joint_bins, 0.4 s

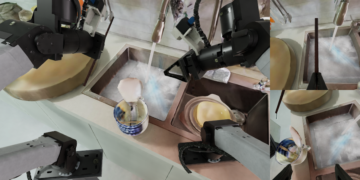R joints 1 43 51 -61 -40 -27, 180 -121 399, 45 65 -62, 72 -67 -19, 70. L joints -27 54 56 -35 -2 10, 278 94 439, 76 -35 -55, -51 -85 -16, 5. Camera -165 11 722, 64 -2 -77, -8 -100 -3

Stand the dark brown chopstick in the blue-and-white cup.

136 131 144 116 159 149 192 75 109 120 133 83 109 0
